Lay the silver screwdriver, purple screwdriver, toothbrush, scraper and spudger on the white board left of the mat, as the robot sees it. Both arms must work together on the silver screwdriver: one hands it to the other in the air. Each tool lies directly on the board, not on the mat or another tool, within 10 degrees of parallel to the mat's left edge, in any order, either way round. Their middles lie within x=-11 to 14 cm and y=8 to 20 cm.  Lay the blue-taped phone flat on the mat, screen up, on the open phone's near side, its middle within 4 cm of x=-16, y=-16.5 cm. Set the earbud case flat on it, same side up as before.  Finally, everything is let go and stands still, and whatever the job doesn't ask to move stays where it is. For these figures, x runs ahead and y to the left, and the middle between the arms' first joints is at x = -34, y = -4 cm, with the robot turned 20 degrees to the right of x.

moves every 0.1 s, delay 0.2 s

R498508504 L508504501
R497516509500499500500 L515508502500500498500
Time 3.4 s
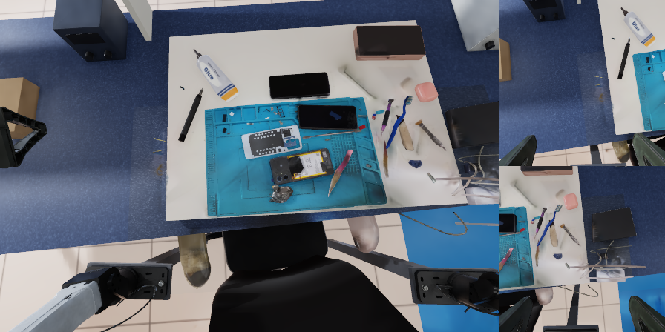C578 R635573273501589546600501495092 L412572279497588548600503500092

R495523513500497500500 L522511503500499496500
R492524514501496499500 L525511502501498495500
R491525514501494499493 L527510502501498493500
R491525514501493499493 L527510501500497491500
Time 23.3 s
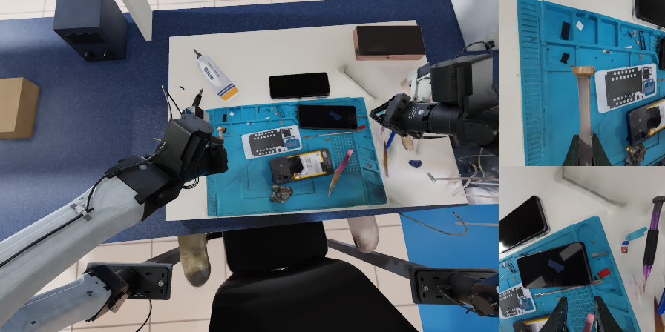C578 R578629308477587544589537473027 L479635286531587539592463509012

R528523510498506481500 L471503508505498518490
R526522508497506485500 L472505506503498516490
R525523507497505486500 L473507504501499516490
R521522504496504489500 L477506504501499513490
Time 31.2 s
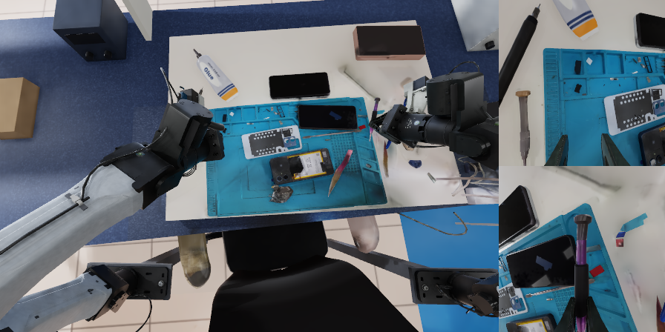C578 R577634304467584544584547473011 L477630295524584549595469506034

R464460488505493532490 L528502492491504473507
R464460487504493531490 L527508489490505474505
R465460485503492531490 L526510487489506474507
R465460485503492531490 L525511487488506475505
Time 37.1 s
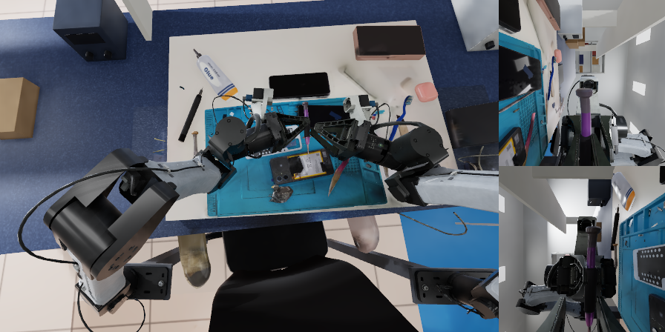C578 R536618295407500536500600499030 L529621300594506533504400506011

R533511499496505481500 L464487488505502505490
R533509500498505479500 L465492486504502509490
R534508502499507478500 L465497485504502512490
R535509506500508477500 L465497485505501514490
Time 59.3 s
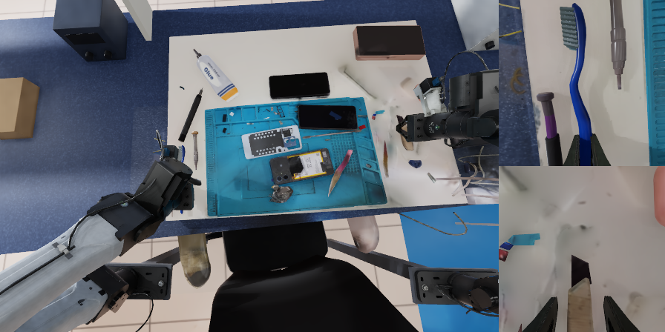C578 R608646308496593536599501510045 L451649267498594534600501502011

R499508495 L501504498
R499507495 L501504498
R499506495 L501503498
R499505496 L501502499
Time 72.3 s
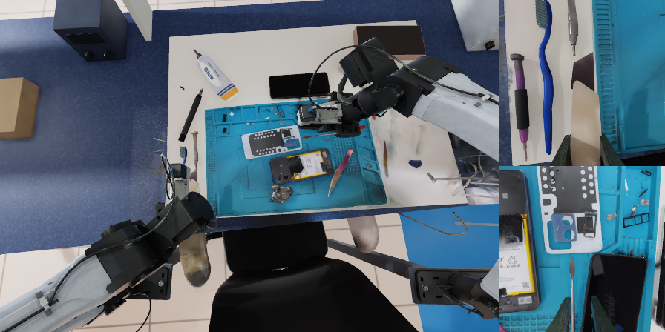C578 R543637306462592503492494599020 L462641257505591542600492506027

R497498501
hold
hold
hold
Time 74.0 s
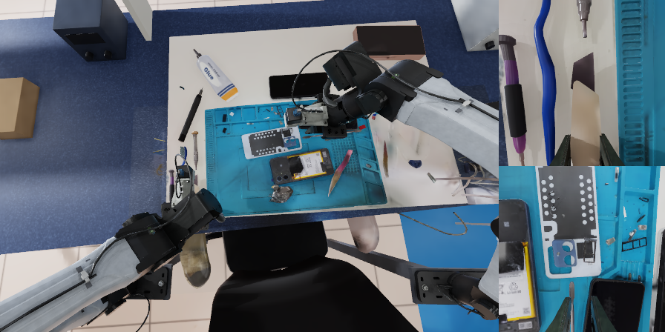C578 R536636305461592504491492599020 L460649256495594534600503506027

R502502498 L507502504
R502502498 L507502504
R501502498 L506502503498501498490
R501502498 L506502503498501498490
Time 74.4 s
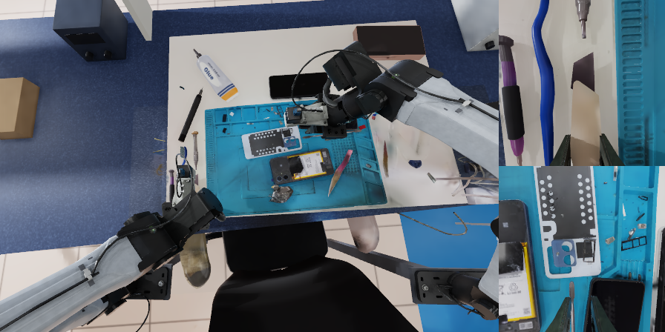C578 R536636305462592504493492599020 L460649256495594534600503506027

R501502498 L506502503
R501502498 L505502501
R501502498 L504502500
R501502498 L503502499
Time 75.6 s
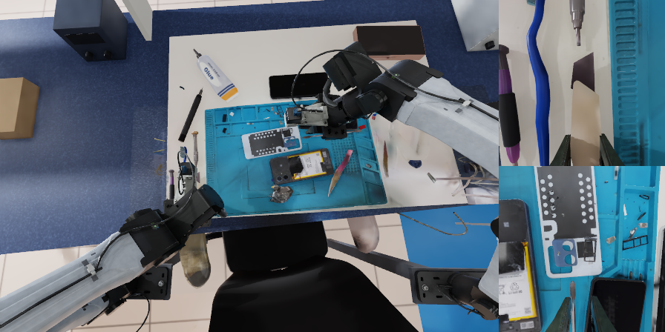C578 R536636305462592504493493599020 L461649258496594534600502506027

R472483489501497502500 L499499497
R468483491502497503505 L499493498501500498500
R468486491502497503505 L499487498503500496500
R469494490502497503500 L499472498508500492500
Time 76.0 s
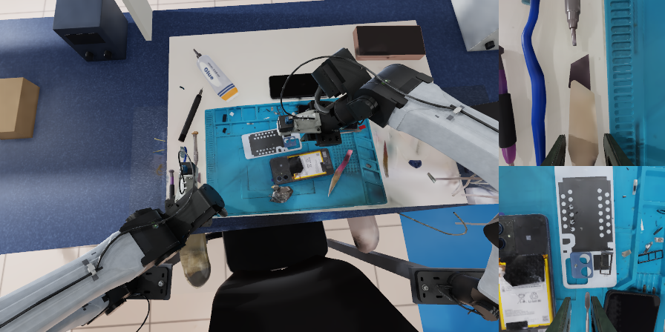C578 R530635299464593500489496599021 L462649258497594534600501505038

R469499490502497503500 L499460499513499490500
R472504492502498502500 L495463506510499492500
R473505495502500503500 L490472515506499495500
R481500502503501503500 L487478521503500496500
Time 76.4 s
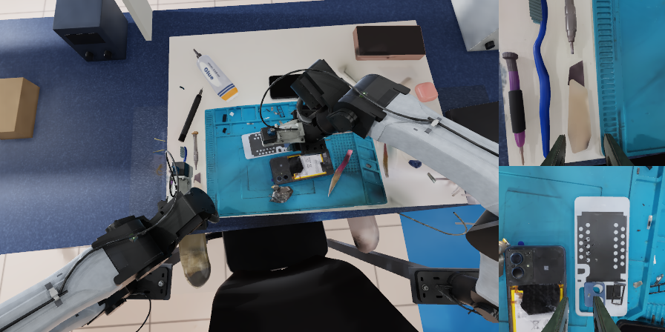C578 R521636293464593497484497599024 L463641258506592540600491505038

R488494506503502503500 L491473524502502494500
R492489510503502504500 L496467525502504489505
R492488510504501504500 L499466524502506486505
R493489510503501504500 L499467522501507484507
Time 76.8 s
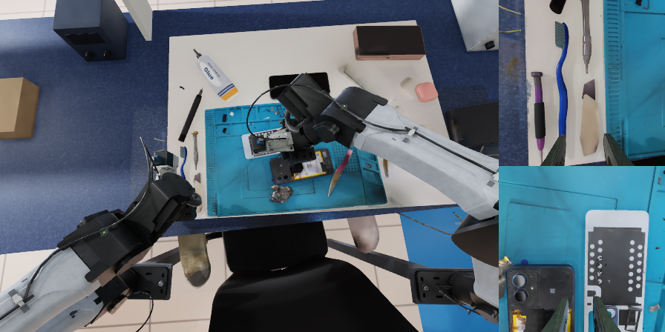C578 R517640291465593496483498599024 L457636264508591541599487509038

R493489509503501504500 L501466521501508482500
R494491508503501503500 L502465520501508480506
R498495505 L503465519501509479500
R500498503 L504466519500509479506
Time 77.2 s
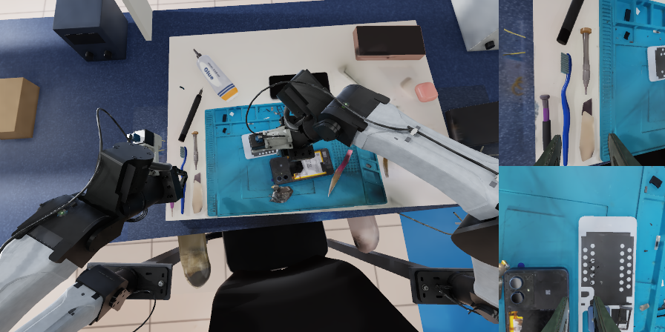C578 R516638292462593499484495599024 L453628273524589539595470510047

R500499502 L504467519500509479500
L504466518500509480506
L504465518501508481500
L507471513503508486500
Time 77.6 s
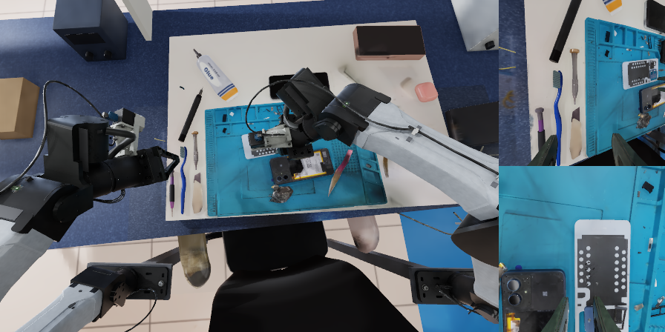C578 R515637293461592499484494599024 L451622279539585536589455510054

L506473511504507489500
L504475510503505492500
L501475513503504493500
L502479510503503494500
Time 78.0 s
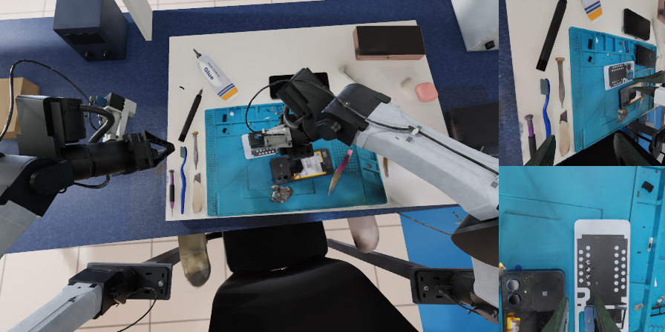C578 R515637293462592499484494599024 L450616283552579532582444507056

L502481508503503496500
L502482507503503497500
L500482508504502497500
L500482508504502498500
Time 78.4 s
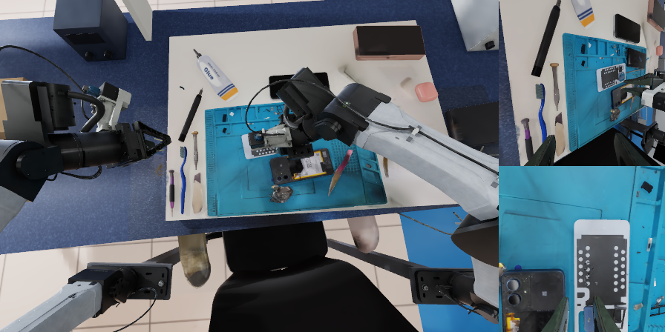C578 R515637293462592500484494599024 L450612286556577531580440507056

L500483507503501498500
L500483508503501498500
L500485506503501498500
L501487504503502498500
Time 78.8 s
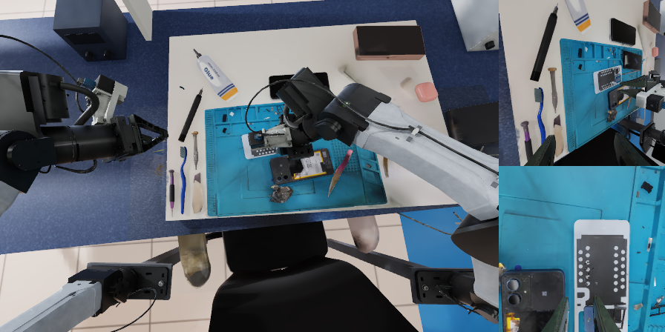C578 R515637293461592500484494599024 L449610289557576532579439506056

L502489502503502499500
L502490502503501499500
L502489502503501499500
L502489502503501499500
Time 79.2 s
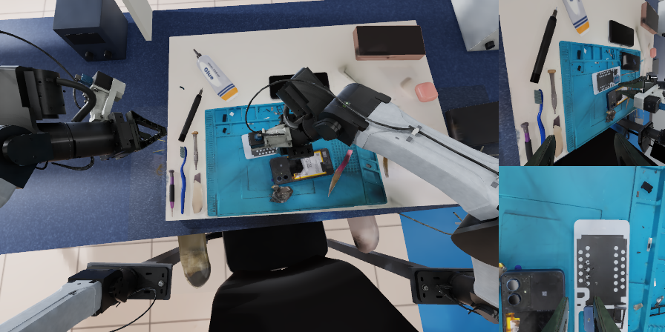C578 R515637293461592500484494599024 L449609289557576531579438506056

L502490501
L502494500
L501496499
L501496499
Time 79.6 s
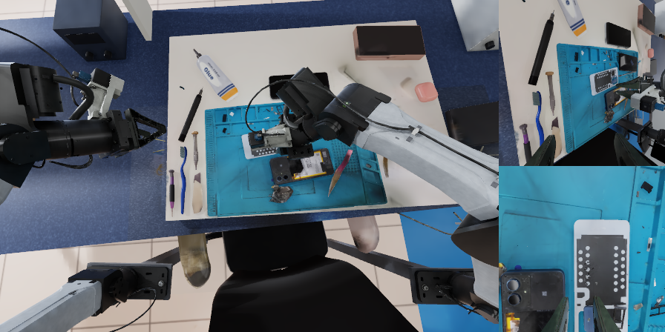C578 R515637293461592500484494599024 L449608290558575532578438504056

L501496499
L500497500
L500497500
hold
hold
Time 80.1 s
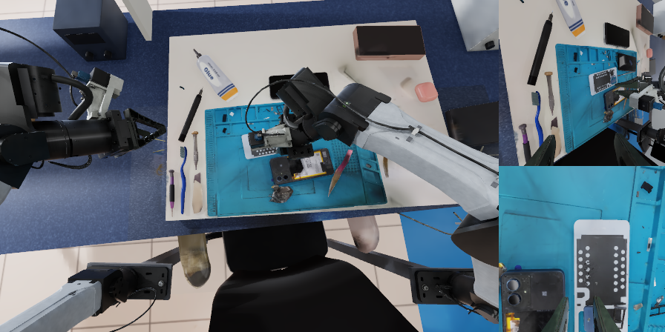C578 R515637293461592500484494599024 L449607290558575533578438504056

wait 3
R507495503
R514491506
R522487509
R529483514501501501500
R533481514
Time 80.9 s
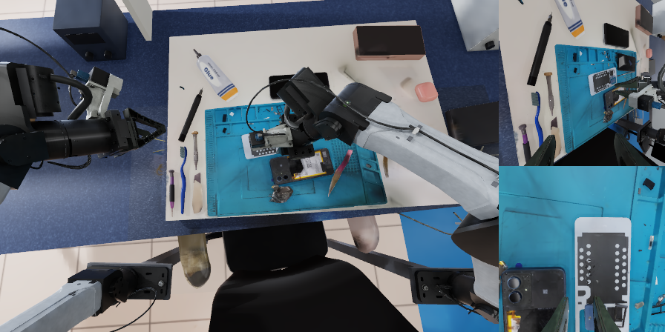C578 R517637293462593499484495599024 L449607290558574533578438503056

R535479511501501502500
R534482509501500502493
R532487508501500502493
R522491503
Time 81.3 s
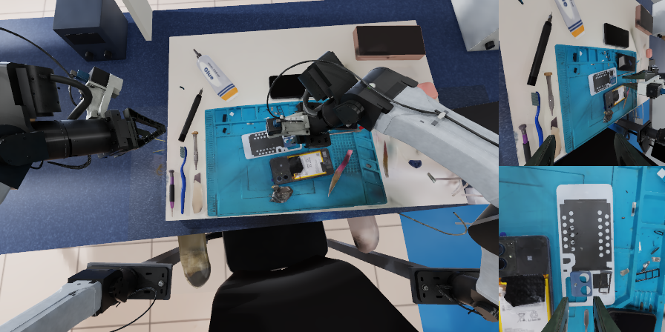C578 R527635300463593501489494599023 L449607290558574533578438503056

R519495502
R517496500500498502500
R517496501
R514493501501499503500
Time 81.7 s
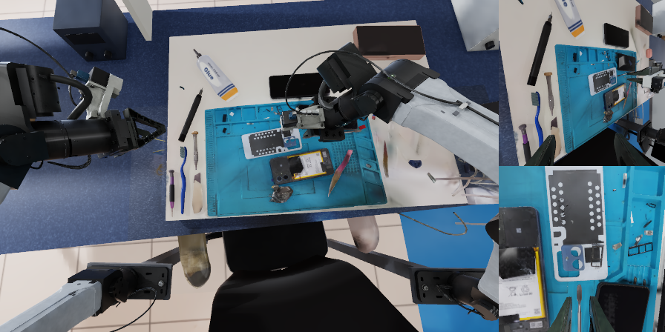C578 R534635303464593502490494599018 L449607290558574533578438503056

R511493500501499503500
R509493497501498503500
R509494497501498503500
R510495498500498503500
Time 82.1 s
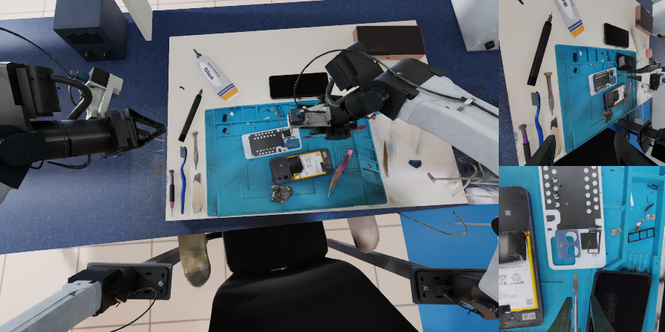C578 R538637305464593503491494599018 L449607290558574533578438503056

R510495498500498503500
R509495499501499503500
R507495497500498503500
R505492495500498503500
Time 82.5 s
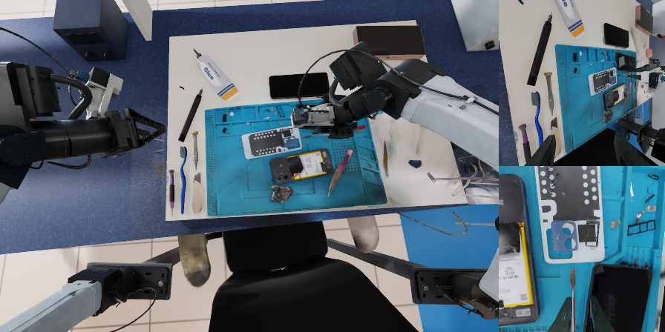C578 R541639306464593503491494599018 L449607290558574533578438503056

R503490495500498503500
R503490494
R503490494
R503490494
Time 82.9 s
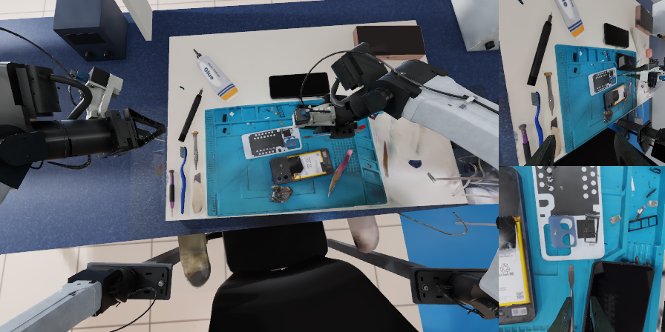C578 R542639306464593503491494599018 L449607290558574533578438503056

R501491496
R500494498
hold
R501502499
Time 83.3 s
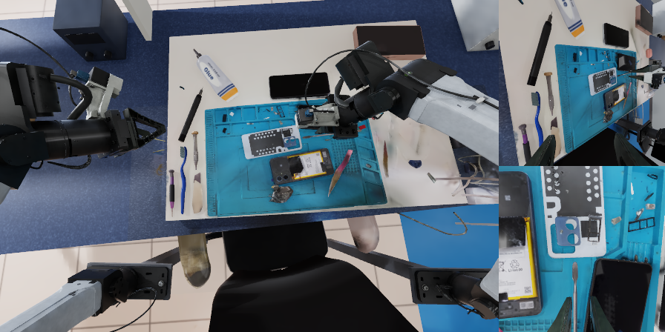C578 R542637305462592503490493599018 L449607290558574533578438503056

R501502500
hold
hold
hold
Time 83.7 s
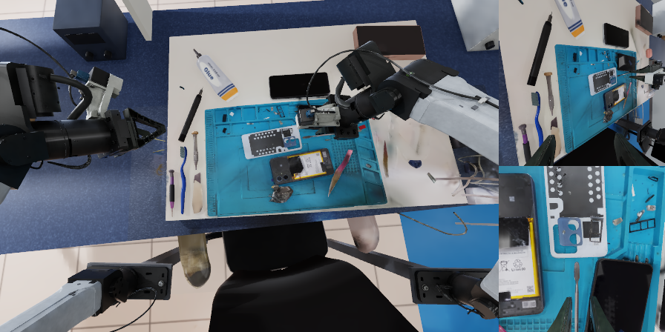C578 R542637305462592502490493599018 L449607290558574533578438503056

R502509501499501498500
R504515501498501497500
R505518501497501497500
R505523500496501496500
R505527498495501496500
R504529497495501496500
R504530496495501496500
R504532495494501495500
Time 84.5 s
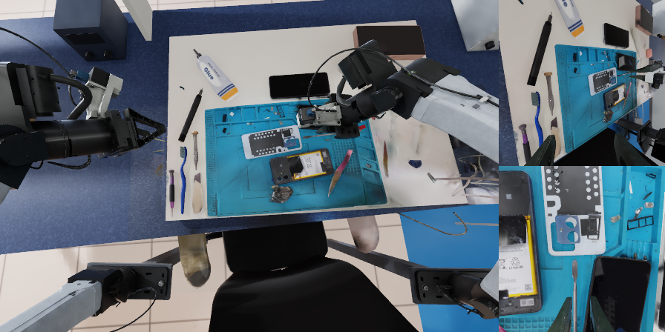C578 R543637305462592503490493599018 L449607290558574533578438503056

R505533495493501495500
R504530495494501495500
R504528496494501495500
R504526496495501495500
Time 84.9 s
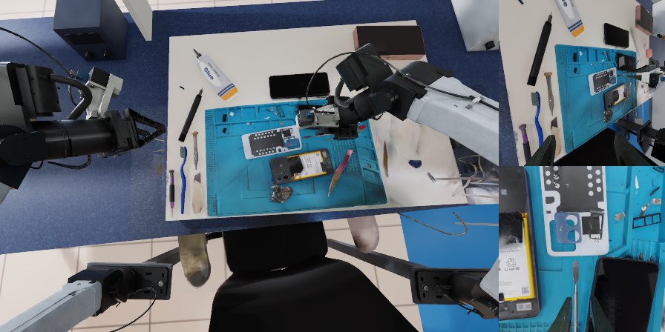C578 R543640305462593501490495599018 L449607290558574533578438503056

R504526496495501495500
R504526496495501496500
R504525496495501496500
R504524496495501496500
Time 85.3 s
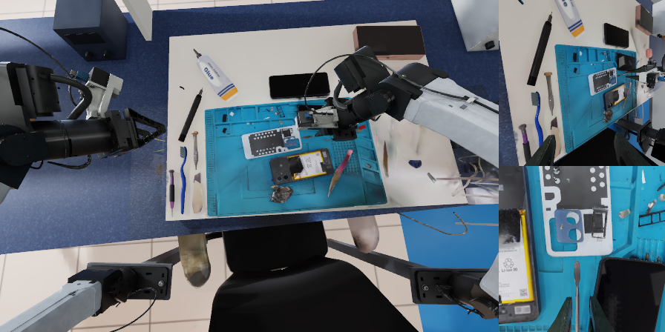C578 R543641305463593500490496599018 L449607290558574533578438503056

R504524496495501496500
R504524496495501496500
R504524496495501496500
R503520497496501496500
R502510498498500498500
R501504500
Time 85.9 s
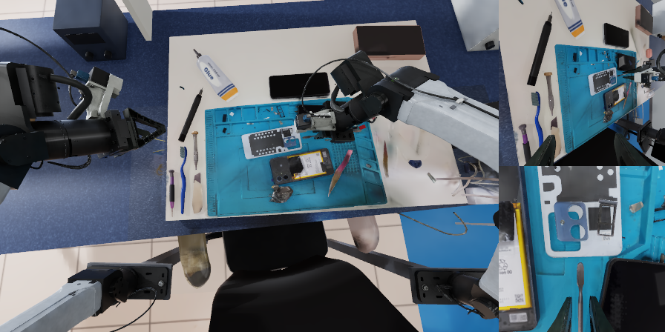C578 R544646304465594497490499600018 L449607290558574533578438503056

R501504500
R501504500499500498482
R501504500499500498482
R501504501
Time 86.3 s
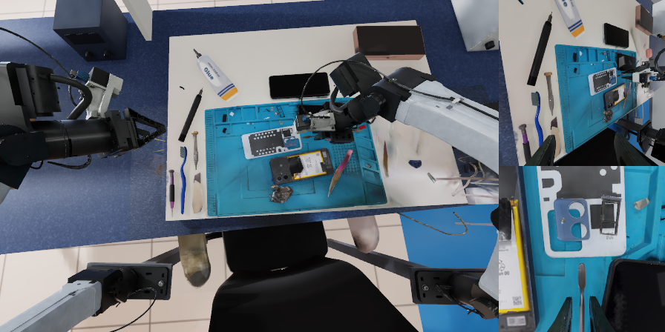C578 R544646304465594497490500600011 L449607290558574533578438503056

R501503501
R501499501501501499500
R501494501502500500497
R501480501504500502497
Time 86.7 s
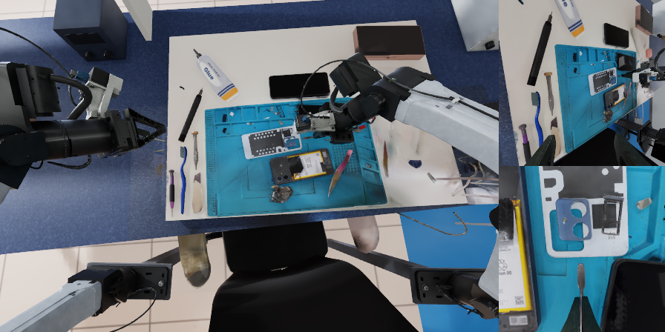C578 R544646304465594496490501600004 L449607290558574533578438503056

R501465501507500504497
R501465501507500504497
R499463500505502505497
R495462499503503507497
R494461497497507511497
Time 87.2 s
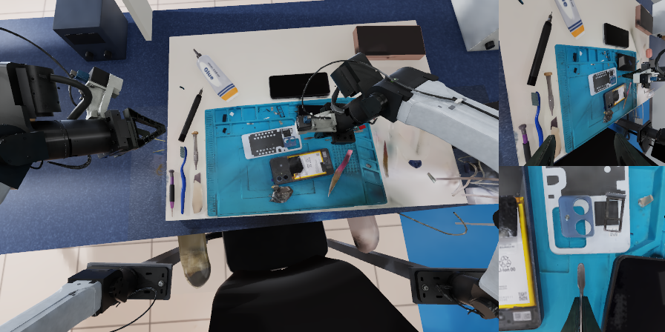C578 R544645303466594496490500600004 L449607290558574533578438503056

R493460496493511515497
R492457495489514518497
R492455494487516520497
R491455492486516521497
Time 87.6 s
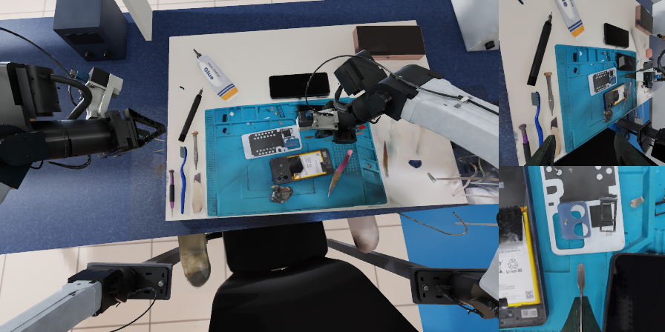C578 R545644303461592494498505600004 L449607290558574533578438503056

R490455491485516522497
R490454492485516523497
R491454491485516523497
R492453491485516523497
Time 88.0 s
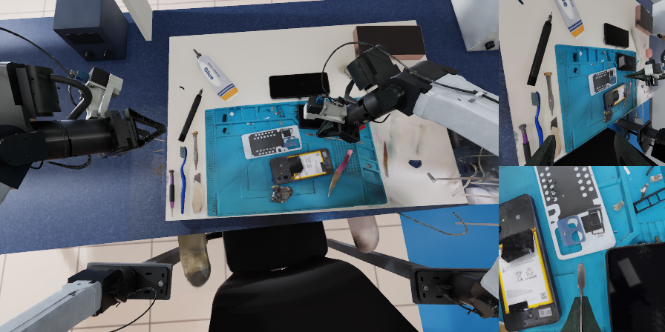C578 R545641302447584489514522597004 L449607290558574533578438503056

R492453489484516522497
R493453489483516522497 L509502499
R494453489482516522497 L517503499500500499500
R495454489482516522497 L526505499499499497500
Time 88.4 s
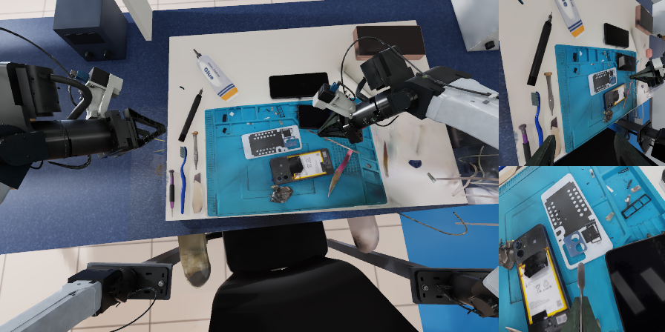C578 R544637301432572488526539588004 L450607290558574533578437503056

R496454489482515521497 L529510496497498496500
R497454487481515521497 L530516493494497494500
R498454487480514521497 L529519492493496493500
R499455486479514520497 L529519492493496491500
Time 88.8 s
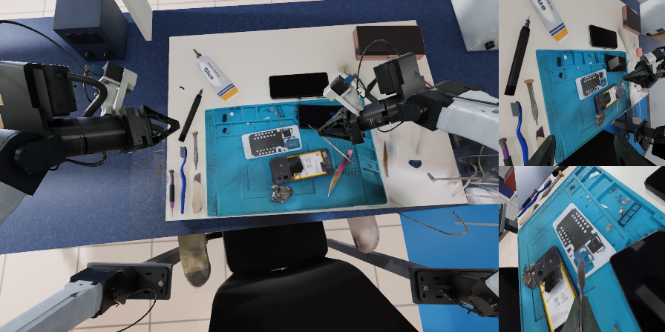C578 R544634301419558492533557576004 L459605291563570535575434497056

R500456486478514520497 L529518491492496490500
R500458485477514519497 L530517491491496487500
R501460484475513518497 L531517490491497485500
R501462485474513518497 L531518489490498484500
